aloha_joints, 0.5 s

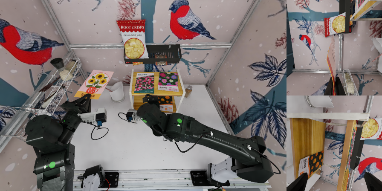R joints 68 94 96 -40 49 -59, 283 36 334, 90 18 -40, 40 8 91, 89. L joints 17 38 62 -22 32 89, 247 286 439, 97 -26 3, 3 -1 -100, 3. Camera -52 63 796, 65 0 -76, -1 -100 0
[0.294, 0.672, 1.087, -0.377, 0.552, 1.547, 0.04, 1.181, 1.634, 1.676, -0.705, 0.860, -1.035, 0.96]

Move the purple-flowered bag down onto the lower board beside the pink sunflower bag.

[0.294, 0.672, 1.087, -0.377, 0.552, 1.547, 0.00, 1.125, 1.338, 1.413, -0.690, 0.846, -1.095, 0.96]
